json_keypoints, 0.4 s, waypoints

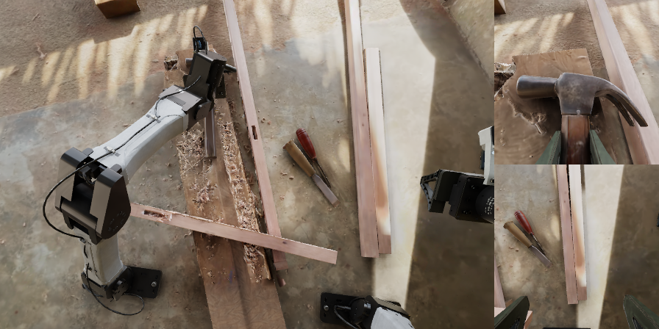R 278 -353 307, 46 1 -89, 1 -100 -1, 92. L 561 159 115, 74 15 -66, 20 -98 0, 27. Camera 148 -13 771, 26 5 -96, 12 -99 -1
{"right": {"points": [223.0, -354.9, 413.3, 277.6, -297.1, 307.3, 278.3, -409.3, 305.9]}, "left": {"points": [472.6, 140.5, 193.9, 565.8, 135.9, 114.8, 556.3, 182.2, 115.0]}}

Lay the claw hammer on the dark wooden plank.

{"right": {"points": [223.0, -354.9, 413.3, 277.6, -297.1, 307.4, 278.3, -409.2, 305.9]}, "left": {"points": [476.1, 142.6, 191.6, 567.0, 154.4, 113.5, 562.5, 173.9, 113.7]}}
